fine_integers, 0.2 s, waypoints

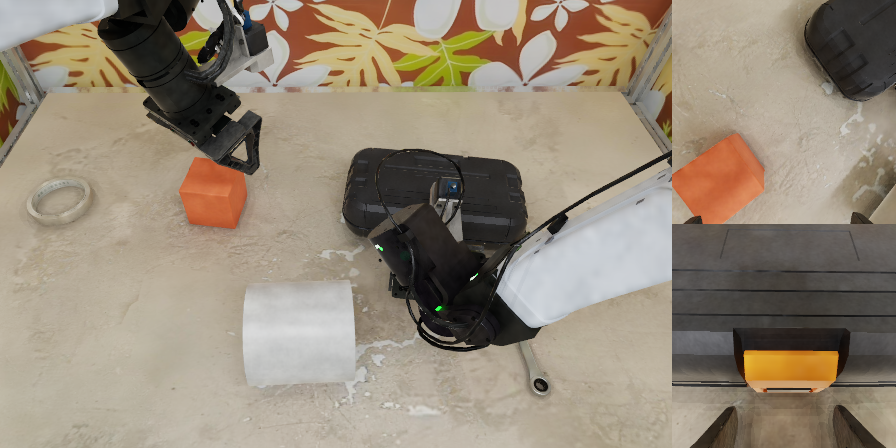R 336 -113 22, 79 -12 -61, -14 -99 1, 61. L 404 147 152, 17 -29 -94, -70 -71 9, 92. Camera -53 28 542, 65 -2 -76, -2 -100 1
33615,-11312,2163,27494,-1940,13589,6072,40432,14722,15161,26933,-10840,3964,9172

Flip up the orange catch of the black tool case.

35085,-11683,2134,27468,-1939,13591,4967,40446,14742,15113,27043,-10811,3903,9284
